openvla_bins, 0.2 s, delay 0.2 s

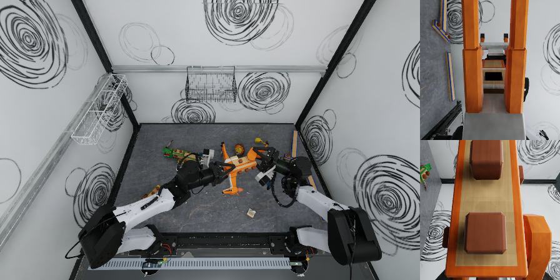R 189 61 745, -89 -41 19, 9 -57 -82, 62. L 87 117 700, 93 -24 27, 10 -56 -82, 32. Camera 886, 1 -64 -77

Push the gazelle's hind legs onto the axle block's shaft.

128 129 127 126 126 130 135 127 130 128 125 125 130 49
